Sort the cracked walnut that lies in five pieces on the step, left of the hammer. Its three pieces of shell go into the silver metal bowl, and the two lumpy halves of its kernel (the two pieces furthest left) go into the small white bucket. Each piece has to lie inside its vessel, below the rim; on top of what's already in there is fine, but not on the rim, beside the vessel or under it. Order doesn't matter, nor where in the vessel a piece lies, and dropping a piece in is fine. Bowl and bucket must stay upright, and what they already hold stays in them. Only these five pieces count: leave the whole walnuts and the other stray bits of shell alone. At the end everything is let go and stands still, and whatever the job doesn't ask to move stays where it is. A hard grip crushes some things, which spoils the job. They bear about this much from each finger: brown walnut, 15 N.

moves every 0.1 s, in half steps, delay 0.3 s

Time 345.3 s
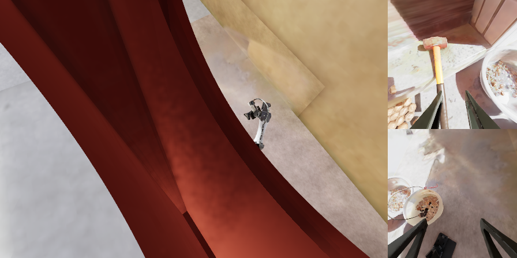C564 R613884471458569559582502557093 L511915352424565493488497599041

L544512360497454494500
L534520380497464494500
L526528396497474494500
L516530420500484498500
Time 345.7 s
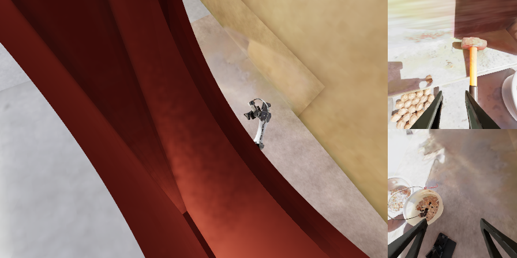C564 R613884471458569559582502557093 L515915327429565475464497593041

L503526438498490502500
L496518464
L490514479
L494510487
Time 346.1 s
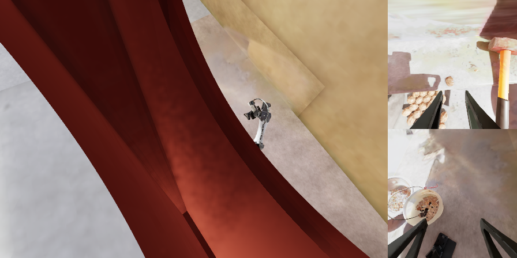C564 R613884471458569559582502557093 L517921312435568465451499587041

L500512488
L504516487
L508518486
L508518488
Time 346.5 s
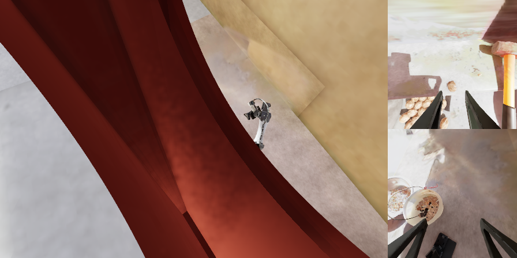C564 R613884471458569559582502557093 L516922310433565465451497587041

L510518488501498494500
L508518488501498494500
L508518488501498494500
L510516486499498494500
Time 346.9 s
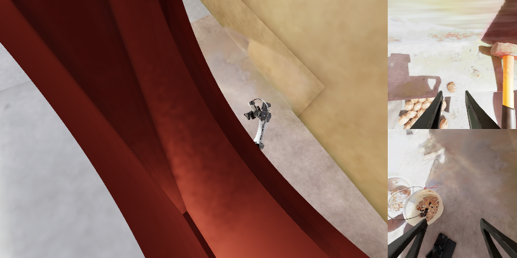C564 R613884471458569559582502557093 L515922310432565465452497587041

L510516488499498494500
L510516488499498494500
L510516488499496494500
L510516488501496494500
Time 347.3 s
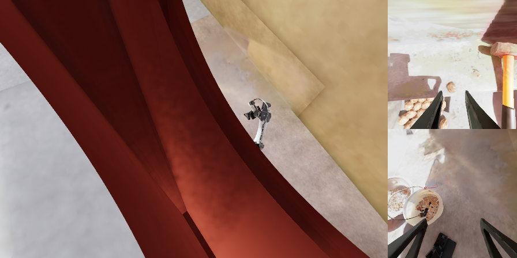C564 R613884471458569559582502557093 L515922310432565465452497588041

L510516488501496494500
L510516488501496494500
L510516488501496494500
L510516488501496494500
L508514490
L509514494
L508510497
L508508499
L506508499
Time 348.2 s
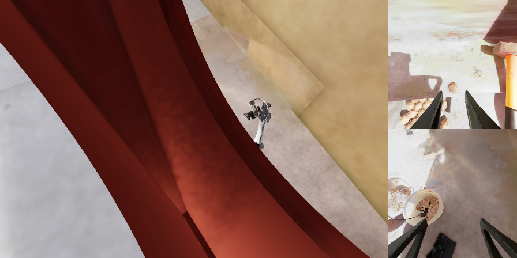C564 R613884471458569559582502557093 L515923309433566464451498587041

L506508499
L506508499
L506508499
L502520498
L499532496
L493542493
L487542494
L481536495
L479532496499500508500
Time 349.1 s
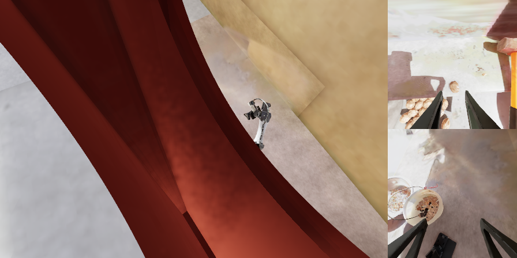C564 R613884471458569559582502557093 L516926308435567464451499587041

L481532497499500508500
L486532499499500508500
L490526500501502506500
L496530503502502502500
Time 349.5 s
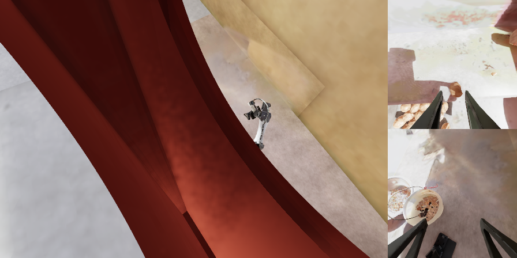C564 R613884471458569559582502557093 L515934307437569464450500587041

L505536503
L509544506503502491500
L513544506504502489495
L515544505504502487495
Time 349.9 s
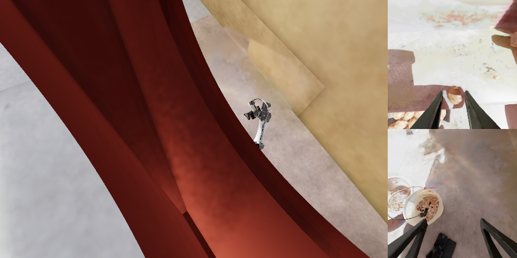C564 R613884471458569559582502557093 L513936307434565464450497587041

L516544507504502487495
L516544509503502485495
L516544509503502485495
L516542509505504485495
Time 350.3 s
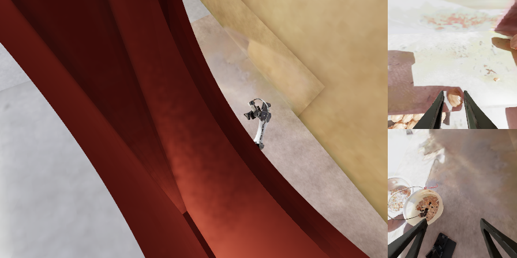C564 R613884471458569559582502557093 L513936307433564463450497586036

L516544511506504487495
L514542512506504487495
L515542514506504487495
L515544514505504485495
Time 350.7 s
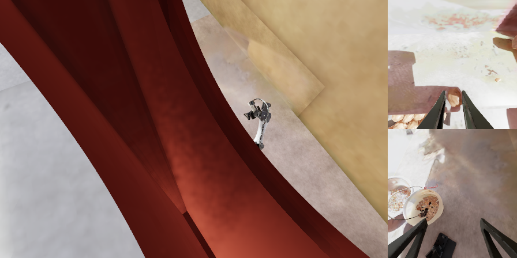C564 R613884471458569559582502557093 L513936306433564462449498586031

L515544514505504485495
L515542514505504485495
L515542514505504485495
L515542514505504485495
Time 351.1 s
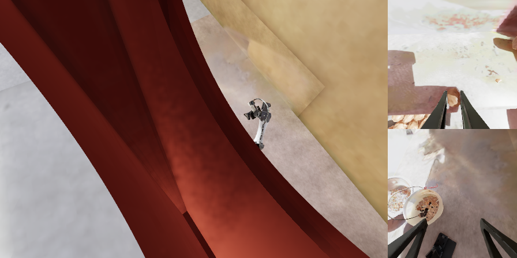C564 R613884471458569559582502557093 L513936306433564462449497586024

L515544514505504485508
L515542514505504485500
L515542514506504487500
L515542514506504487500
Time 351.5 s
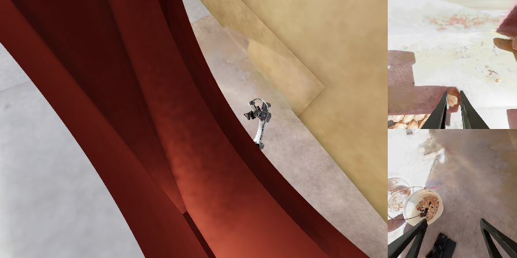C564 R613884471458569559582502557093 L513936306433564462449497586024

L515542514506504487500
L515542514505504485500
L515542514505504485500
L515542514506504487500
L515522514506510487500
L515500514506514487500
L515452516504524487500
L513406516505532491500
L508358535501540496500
L501316551499544506500
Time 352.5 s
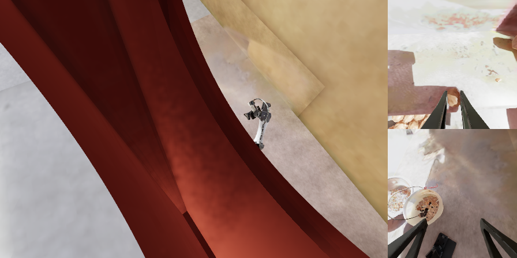C564 R613884471458569559582502557093 L513936306433565464451497587024

L497330598498546513500
L500372636498546511500
L502434672497548507500
L497470679497546505500
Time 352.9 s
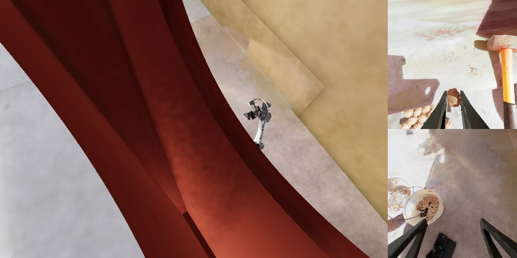C564 R613884471458569559582502557093 L511920311431569478466496594024

L488486671497542507500
L477488665498540511500
L473482665500538514500
L469472670501538518500
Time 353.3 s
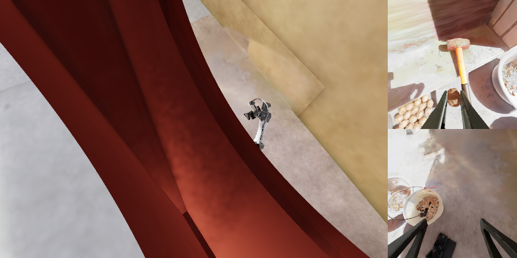C564 R613884471458569559582502557093 L511912338427568496491496599024

L466470673504538522500
L464474673506540521500
L467494668506540521500
L468506664506540521500
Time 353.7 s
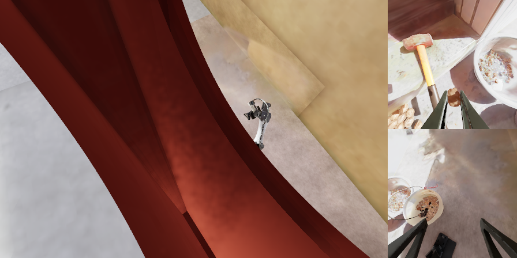C564 R613884471458569559582502557093 L509917365429570511512497599024

L474516653506538521500
L475518645508536521500
L476508626510534523500
L474500616510530523500
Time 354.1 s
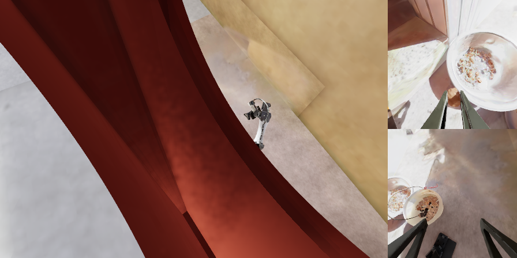C564 R613884471458569559582502557093 L506925391432569526532497595024

L475488600510526523500
L476480592510524523500
L481474575510520521500
L483470562510516521500
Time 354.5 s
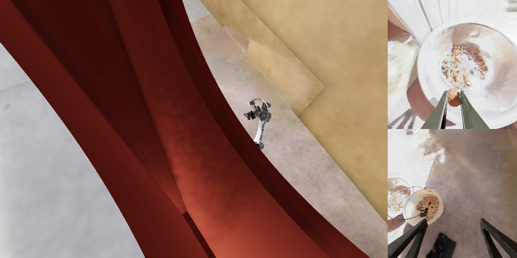C564 R613884471458569559582502557093 L505937409437568536547497588024

L486462545509510519517
L486456533509508517517
L486450527509506517511
L486450523509504517500
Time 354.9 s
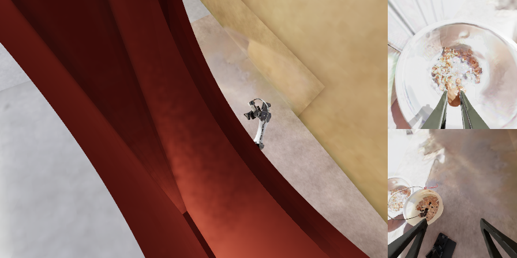C564 R613884471458569559582502557093 L504941417439567542554497584027

L487454521509504515500
L487454521509502515500
L487454521509502515500
L487454521507502515500
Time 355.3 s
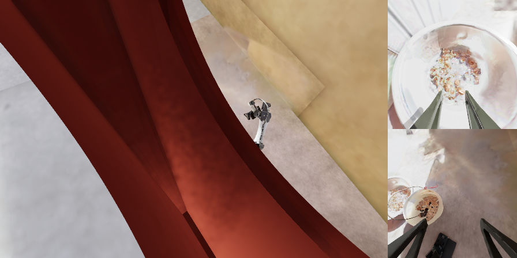C564 R613884471458569559582502557093 L504941418439566544555497583041

L487454521507502515500
L487454521509502515500
L489458518507502515500
L489460518506502513500
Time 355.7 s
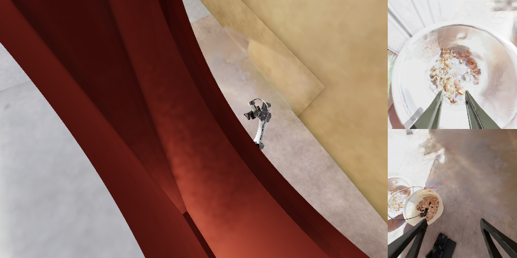C564 R613884471458569559582502557093 L504940419438566544556497583041

L489460518506502513500
L489460518506502513500
L489460518506502513500
L489460518506502513500
L491464518506502513500
L494474513504502509500
L497486507503502506500
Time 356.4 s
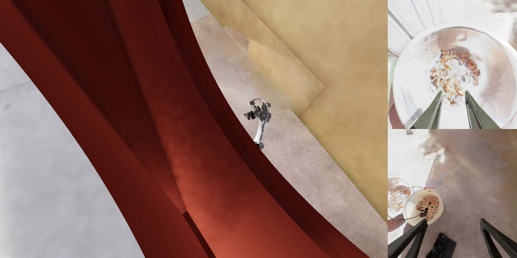C564 R613884471458569559582502557093 L503939419438564544556497583041

L496490503
L496490501
L496492499
L496492499
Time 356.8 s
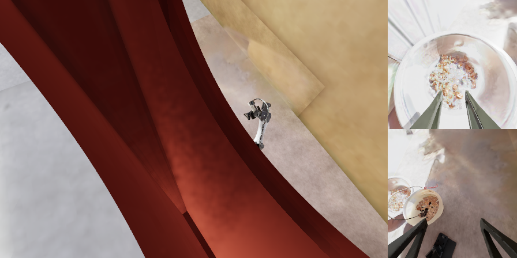C564 R613884471458569559582502557093 L503936421436561547557497582041

L498492498
L498492498
L498494498
L498494498
L498494498
L498494498
L498494498
L500494498
L499484482
L500474467
L507452436
L509428401
L508390375503498506500
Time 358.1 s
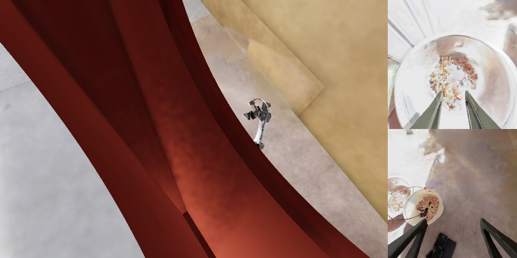C564 R613884471458569559582502557093 L503936421436561547557497582041

L510366364505498507500
L528378371503502506500
L544406382
L559438400497506494500
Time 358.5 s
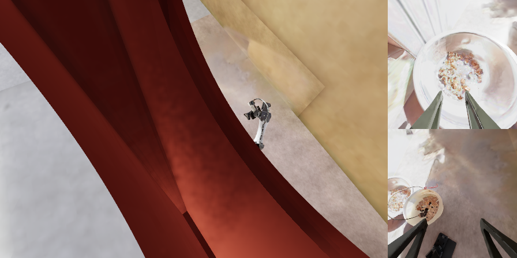C564 R613884471458569559582502557093 L502930408436561546556497583041

L566456413497506492500
L570466427497506492500
L572468434499504494500
L565470446
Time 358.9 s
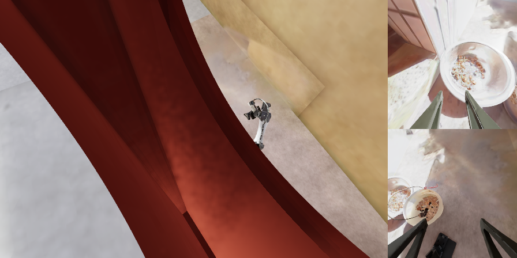C564 R613884471458569559582502557093 L505914390433558546555498583041

L561474453
L552482462
L545490470
L535494478
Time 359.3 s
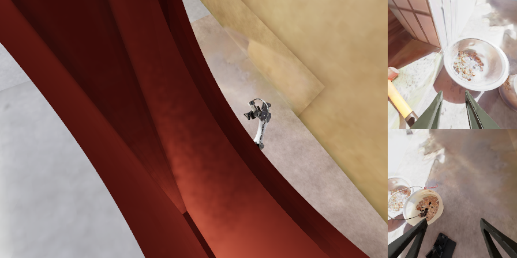C564 R613884471458569559582502557093 L513909381434559547556498583041

L527496483
L522496484
L522496484
L522496484
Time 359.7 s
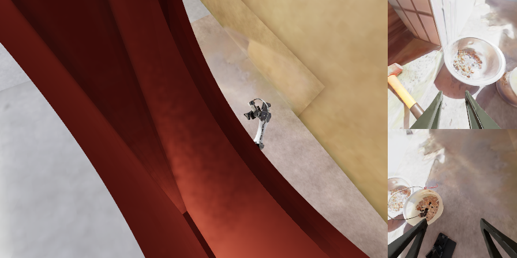C564 R613884471458569559582502557093 L517907379434559547557498582041

L522496484
L522496484
L520494484
L520492484
L520492484
L520492484
L520492484
L518492487
L513494494
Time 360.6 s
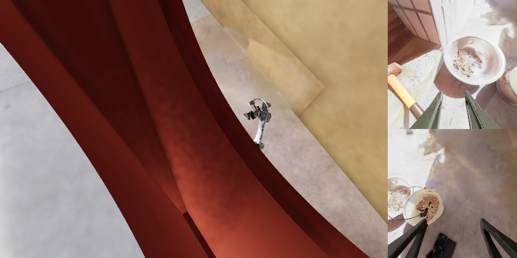C564 R613884471458569559582502557093 L517908379435559547557498582041

L506502499
L502508500
L502508500
L502508500
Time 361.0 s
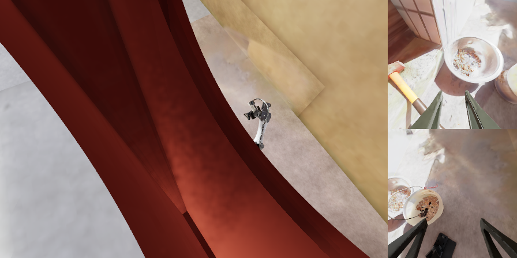C564 R613884471458569559582502557093 L519906377434559547557497582041

L500508500
L500508500
L500508500
L500508500
L500508500
L500508500
L500508500
L500506500
L500504500
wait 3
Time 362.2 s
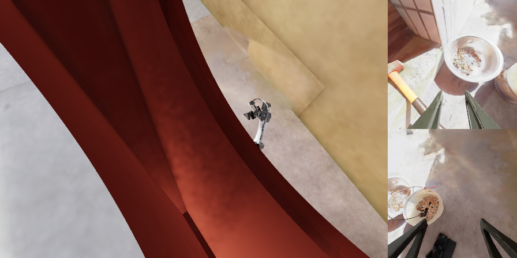C564 R613884471458569559582502557093 L519906377435560547557497582041

hold
hold
hold
hold
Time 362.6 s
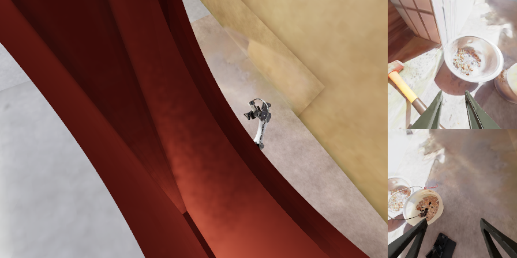C564 R613884471458569559582502557093 L519906377435560547557497582041

hold
hold
hold
hold
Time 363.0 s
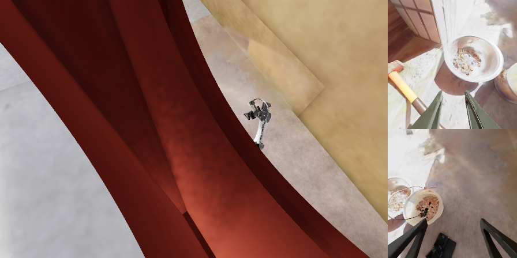C564 R613884471458569559582502557093 L519906377435560547557497582041

hold
